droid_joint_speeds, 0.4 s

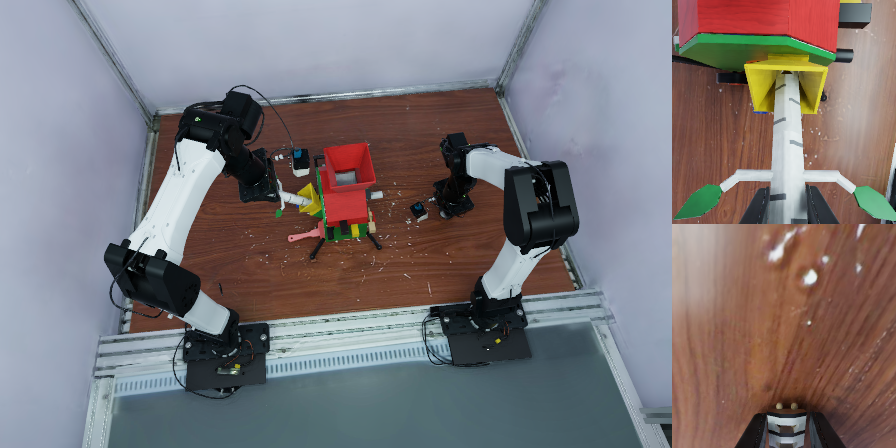R joints 5 99 58 -48 -1 -101, 285 -280 18, 0 1 -100, 96 27 1, 24. L joints -23 89 97 -87 15 60, 249 152 243, 7 -32 -94, -99 -9 -4, 20. Camera -199 45 936, 46 -2 -89, -9 -100 -2

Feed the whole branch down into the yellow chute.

[-0.01, 0.00, 0.00, 0.00, 0.00, -0.02, 0.75, 0.13, -0.20, -0.09, 0.01, 0.04, 0.06, 0.92]
